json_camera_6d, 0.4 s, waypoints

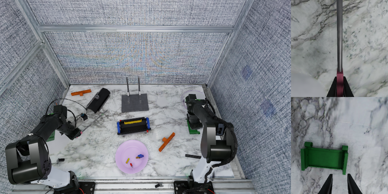R 309 182 910, 32 58 75, 9 77 -64, 26. L -404 224 885, 14 49 86, 80 46 -39, 9. Camera 887, 1 -65 -76
{"right": {"position": [0.309, 0.182, 0.910], "rotation": [0.944, -0.272, -0.190, 0.092, 0.765, -0.637], "gripper": 0.026}, "left": {"position": [-0.404, 0.224, 0.885], "rotation": [0.590, -0.740, 0.322, 0.795, 0.465, -0.390], "gripper": 0.009}}

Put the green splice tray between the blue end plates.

{"right": {"position": [0.308, 0.162, 0.900], "rotation": [0.714, -0.640, 0.284, 0.648, 0.451, -0.614], "gripper": 0.025}, "left": {"position": [-0.404, 0.224, 0.885], "rotation": [0.590, -0.741, 0.321, 0.795, 0.464, -0.390], "gripper": 0.000}}
